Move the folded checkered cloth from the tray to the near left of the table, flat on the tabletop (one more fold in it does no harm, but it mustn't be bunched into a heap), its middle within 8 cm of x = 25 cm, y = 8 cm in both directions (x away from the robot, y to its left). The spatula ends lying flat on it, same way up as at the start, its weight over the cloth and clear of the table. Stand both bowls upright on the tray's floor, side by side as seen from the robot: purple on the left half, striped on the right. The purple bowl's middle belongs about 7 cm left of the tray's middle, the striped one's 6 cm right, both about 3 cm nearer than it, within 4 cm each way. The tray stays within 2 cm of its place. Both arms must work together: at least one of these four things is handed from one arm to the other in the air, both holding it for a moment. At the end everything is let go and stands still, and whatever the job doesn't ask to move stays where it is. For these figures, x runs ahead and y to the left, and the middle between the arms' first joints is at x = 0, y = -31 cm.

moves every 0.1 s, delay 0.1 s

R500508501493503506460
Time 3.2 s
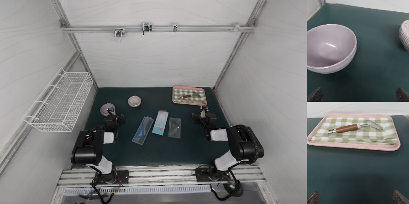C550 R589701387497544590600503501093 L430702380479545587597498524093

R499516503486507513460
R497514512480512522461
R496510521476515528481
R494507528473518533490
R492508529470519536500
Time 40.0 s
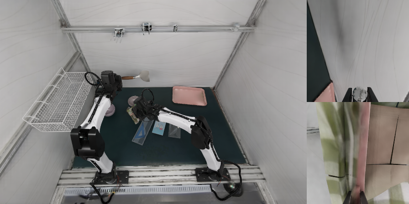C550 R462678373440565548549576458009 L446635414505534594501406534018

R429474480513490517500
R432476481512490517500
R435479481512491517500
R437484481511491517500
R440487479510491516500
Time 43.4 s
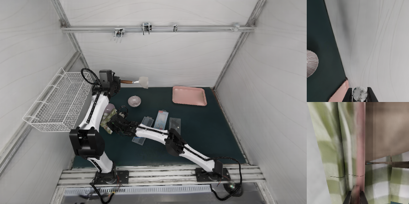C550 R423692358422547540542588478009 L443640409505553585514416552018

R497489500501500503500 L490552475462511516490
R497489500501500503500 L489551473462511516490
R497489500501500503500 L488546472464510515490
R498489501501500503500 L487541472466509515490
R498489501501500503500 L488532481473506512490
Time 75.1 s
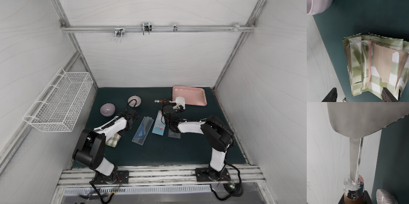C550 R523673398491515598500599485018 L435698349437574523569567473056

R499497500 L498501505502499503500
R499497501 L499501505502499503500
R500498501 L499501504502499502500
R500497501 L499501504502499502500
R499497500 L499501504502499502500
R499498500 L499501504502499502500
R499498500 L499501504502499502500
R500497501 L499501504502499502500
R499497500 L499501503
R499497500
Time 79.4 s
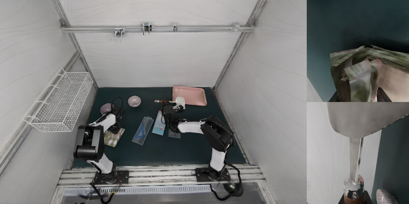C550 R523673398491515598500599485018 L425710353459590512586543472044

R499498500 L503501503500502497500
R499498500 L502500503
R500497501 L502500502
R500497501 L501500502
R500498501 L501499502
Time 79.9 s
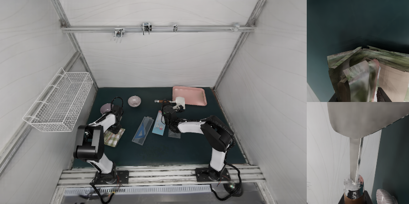C550 R523673398491515598500599485018 L426711353461591512586541470044

R499498500 L501499502
R499497500
R499498500
R499498501
R499498500
R499498500
R499498500
R500497501 L499492502500500498509
R500498501 L498484502500500496509
R500498501 L493484503499500495506
R499498500 L488487502498500495500
R499498500 L485492501498500496500
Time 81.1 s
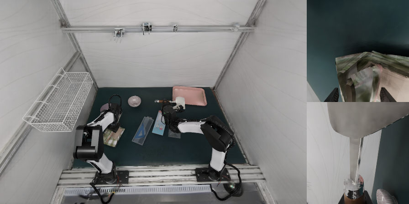C550 R523673398491515598500599485018 L424708355465593513588538472052

R499498500 L486496502498501497500
R499498500 L491499501498502498500
R499498500 L493502501498502499500
R499498500 L493502501
L492501502
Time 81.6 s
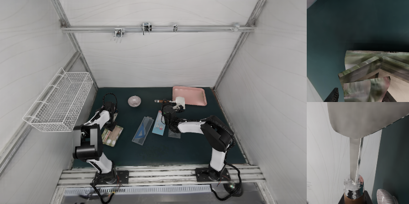C550 R523673398491515598500599485018 L419707356468594511589534471053

L493500502
L494500504
L494502504
L493503505
L494501505
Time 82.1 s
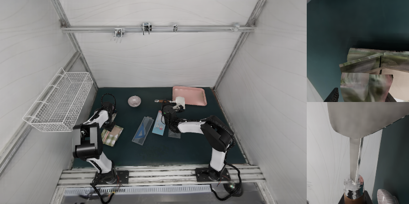C550 R523673398491514599500599486018 L417708356468594510589534470053

L497500504
L499499503
L499498503
L499498502
L499498502
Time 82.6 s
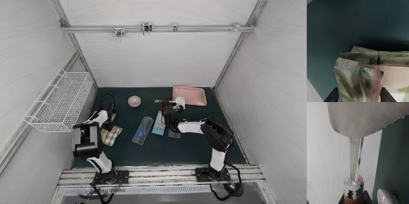C550 R523673398491514599500599486018 L416709356468594510589534470053

L499499502
L499499502
L499498502
L499499502
L499498502
L499498502
L499498502
L499499502500500498500
L499500502499500496500
L500501501498500495500
L501502499497500494500
L502503497497501494500
L502502497497501494500
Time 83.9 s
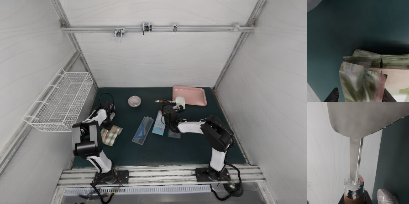C550 R523673398491514599500599486018 L415709358472595510591530470053

L502502497497501493500
L502502497497500493500
L502503497496500493500
L502503497496501493500
L503503497496501493500
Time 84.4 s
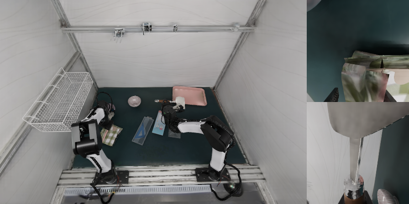C550 R523673398491514599500599486018 L415709358480598508593522470053

L503502496496501493500
L503502496496501493500
L503503496496501493500
L503503496496501493500
L503503495496500493500
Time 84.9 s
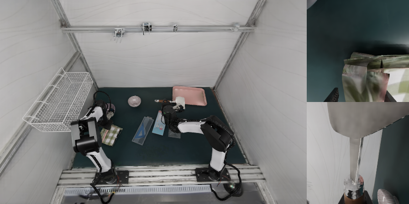C550 R523673398491514599500599486018 L415710358487599505594514469053

L503502495497500495500
L503501495498500496500
L503501495498501497500
L503501495498501498500
L503501495
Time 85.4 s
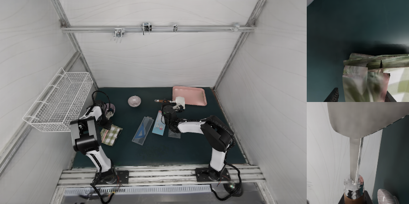C550 R523673398490514599500599486018 L415710358490599505595511469053

L503501495
L503501495
L503501496
L503501496
L502501497
L502500497
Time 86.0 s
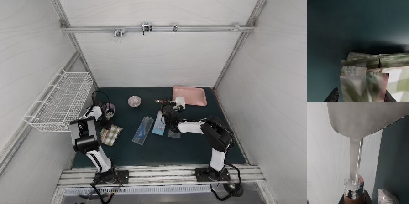C550 R523673398490514599500599486018 L415710358491600504595510469053

L502500498
L501500498
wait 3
L501503499
L500506499
L500507500
L500507500
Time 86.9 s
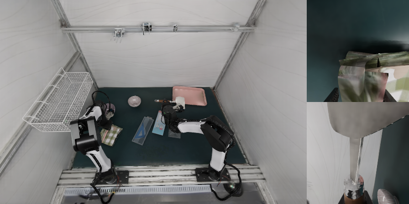C550 R523673398490514599500599486018 L415711357491600503594509468053

L500506499
L500505499
L500505499
L500505499
L500505498
L500505498
L500505498
L500505498
L500505498
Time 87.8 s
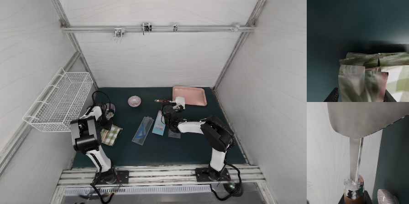C550 R523673398490514599500599486018 L416711357492600503594509468053

L500504498
L500503498
L500502499
L500502499
L500502498
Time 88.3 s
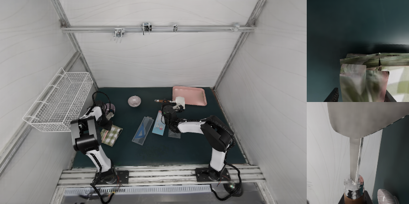C550 R523673398490514599500599486018 L416712358492600504594509468053

L500502498
L500502498
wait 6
L501500498499499500494
L503500498499499500494
L503500498499500500488
L502500499500500500488
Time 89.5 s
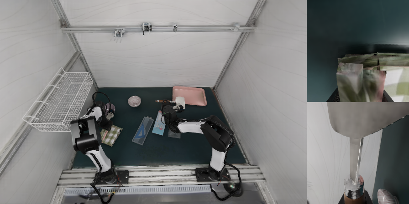C550 R523673398490514599500599486018 L416712357492600503594509468043

L501499499500500500488
L501499499500500500488
L500499500500500500488
L499499501500500501488
L499499501500500501488
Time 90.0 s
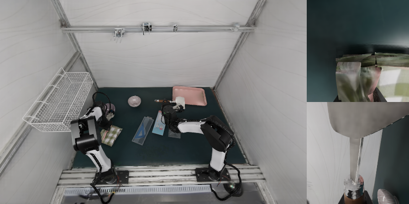C550 R523673398490514599500599486018 L416713357492600503594508468034

L499499501500500501494
L499499501500500501494
L499499501500500501494
L499499501500500500504
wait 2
L499498501
L499498501
L499498501
L499498501
L499498501
L499498501
L500492496
L502485491500499499500
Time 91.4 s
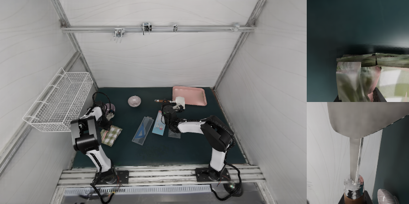C550 R523673398490514599500599486018 L416713357492600503594508468034

L504478486
L506471482500499498500
L509466480501499497500
L511464480501499497500
L513461480502498496500
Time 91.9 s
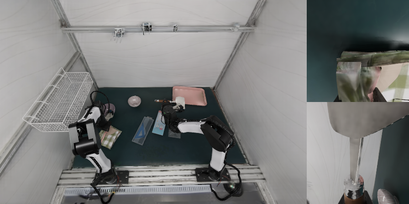C550 R523673398490514599500599486018 L417705351494600501595506469034

L516458480503496495500
L517455480504495495500
L519454479504495494500
L518459480504495495500
L518464481503495495500
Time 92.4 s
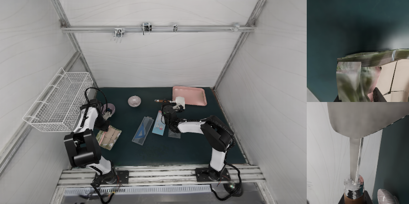C550 R523673398490514599500599486018 L421691344498600503596503473034

L514476487502497496500
L510484492502498497500
L507490497502498497500
L506491499503499498500
L505491501504499499500
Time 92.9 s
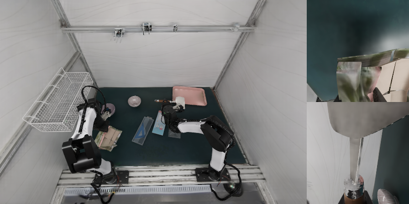C550 R523673398490514599500599486018 L424687340500600502597500476034

L505491502504499499500
L505491502504499499500
L504491502504499499500
L504491502504499499500
L504491502504500499500
L505491502504500499500
L505491502504500499500
L504491502505500499500
L504491503505500499500
L504491503505500499500
L509486501506498497500
L512480499508496495500
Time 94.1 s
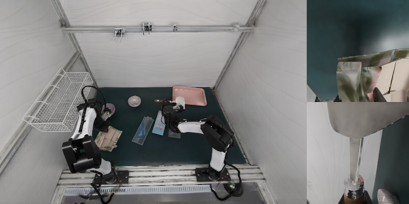C550 R523673398490514599500599486018 L424687340501600501597499476034

L516472497510493493500
L519467496512492492500
L520466495512490491500
L520467493511490490500
L518469493511489490500
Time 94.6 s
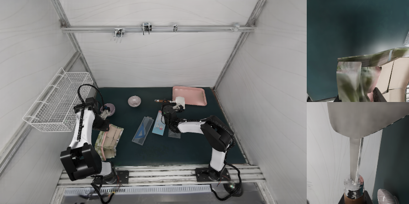C550 R523673398490514599500599486018 L429678339507599512599495484034

L516470493511489491500
L514471494511489492500
L513471495511489492500
L511472496511489493500
L510473496511489494500
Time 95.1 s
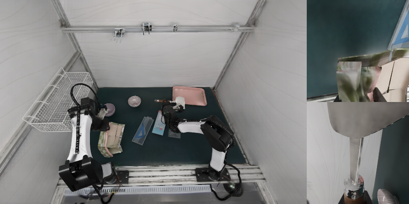C550 R523673398490514599500599486018 L432670336512597522599488496034

L509474496511489494500
L508473496512489495500
L507473496512489495500
L508473496512489495500
L507474497512490495500
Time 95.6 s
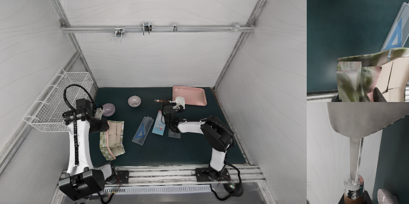C550 R523673398490514599500599486018 L434663333512594532598484508034

L507476497511490495500
L506482499509493496500
L506486501507496497500
L505489502506498498500
L504490503506499498500
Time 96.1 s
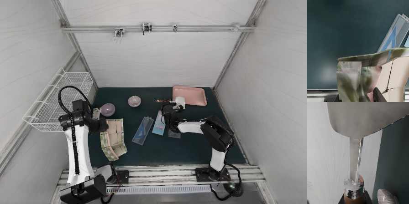C550 R523673398490514599500599486018 L435660332512592537597481515034

L504490503506500499500
L504490503506500499500
L504490503506500499500
L504490503506500499500
L504490503506500499500
L504490503506500499500
L503491503506500499500
L502493503505500500500
L501496503503500500500
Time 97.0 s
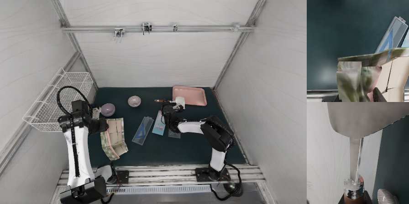C550 R523673398490514599500599486018 L436658332513590541597479515034

L500498504
L500498504
L499498504
L499498504
L499498504
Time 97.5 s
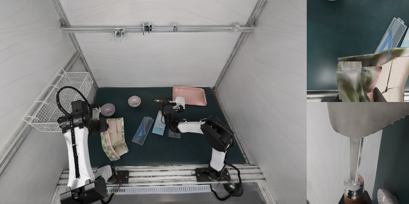C550 R523673398490514599500599486018 L436657332513590541597479515034

L500499504
L500499504
L499499504
L499499504
L499499504
L499505502500503501500
L497512501498506501500
L496521499495509501500
L495530497491511502500
L496534497490513502500
L495534498490513503500
L494531511490512503500
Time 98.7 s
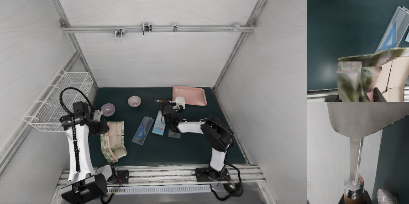C550 R523673398490514599500599486018 L435665331517593532598480507034

L493529524489511504500
L492527536489509504500
L492523542492507505500
L492512533497504506500
L493514531497502506500
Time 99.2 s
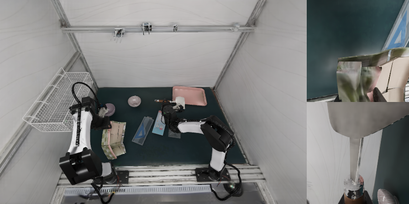C550 R523673398490514599500599486018 L433675343519597517598481500034

L493517532496502505500
L494517527495501504500
L493523528495501504500
L493525529496500505500
L494521524496500504500
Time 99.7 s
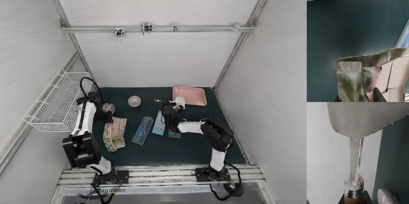C550 R523673398490514599500599486018 L432681354517598512599483499034

L492526525497500505500
L490530525499500506500
L491526520499501506500
L490532520500501506500
L488537518501500507500
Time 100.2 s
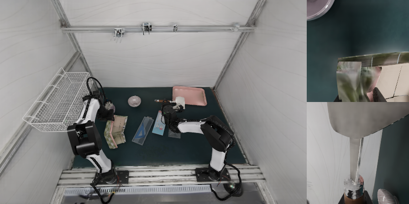C550 R523673398490514599500599486018 L429690363514598511599486499034

L490535513500500506500
L488540510500500506500
L486538509500500506500
L487533506500500506500
L486530505501501506500
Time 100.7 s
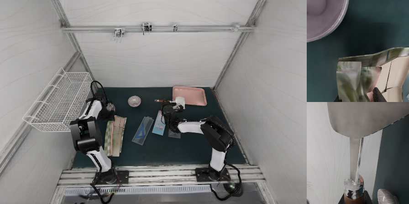C550 R523673398490514599500599486018 L426700368510598514600490499034

L485527503502501506500
L485526501501501506500
L486524500501501505500
L487522499500501505500
L488520498500501504500
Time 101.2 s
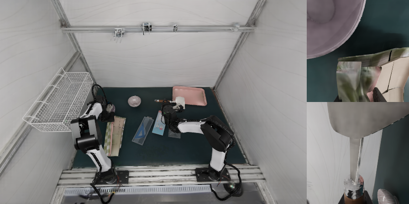C550 R523673398490514599500599486018 L423706370507598520600493500034

L489520497499502504500
L489520497499502504500
L490521496499502504500
L491519495498502504500
L493516494497502504500
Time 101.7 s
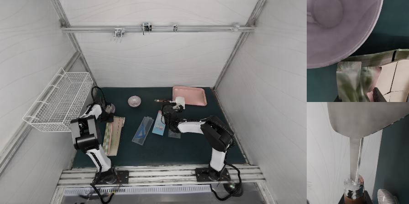C550 R523673398490514599500599486018 L421709371505597523600495500034

L494514494497501503500
L495513493497501503500
L495514492496501503500
L496514492496501503500
L496513492496501503500
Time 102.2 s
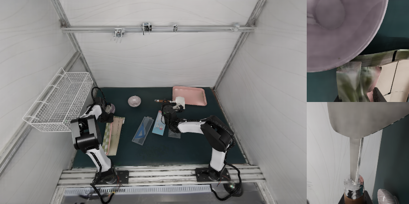C550 R523673398490514599500599486018 L420709372504597524600496500034

L496513492496501503500
L496513492496501502500
L496513491496501502500
L496513491496501502500
L496513491496501503500
L496513491496501503500
L496513492496501503500
L496512492496501503500
L497512491496501502500
L496515492495501503500
L496517493495501504500
L496519493494501505500
L496520493494501506500
L496518493495501505500
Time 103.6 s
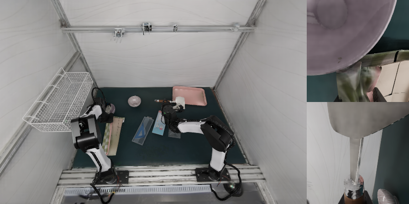C550 R523673398490514599500599486018 L419711372503597523600497500034

L496515493495501505500
L498513493496502504500
L498513492496502503500
L499513492496501503500
L499513492496501503500
